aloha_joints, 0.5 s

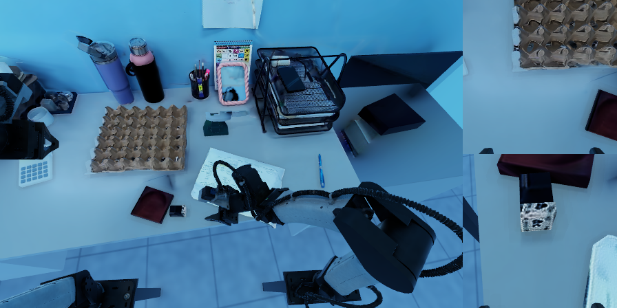R joints 42 99 39 12 -33 -30, 221 10 45, 5 78 -62, 100 -8 -2, 59. L joints 14 77 98 -83 6 12, 277 360 320, 49 1 -87, 1 -100 -1, 58. Camera 10 0 707, 53 -9 -84, -4 -100 7
[0.241, 1.338, 1.718, -1.448, 0.106, 0.209, 0.62, 0.726, 1.724, 0.673, 0.216, -0.584, -0.522, 0.62]

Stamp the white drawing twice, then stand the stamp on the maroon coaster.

[0.241, 1.338, 1.718, -1.448, 0.106, 0.209, 0.62, 0.738, 1.733, 0.700, 0.228, -0.610, -0.532, 0.63]
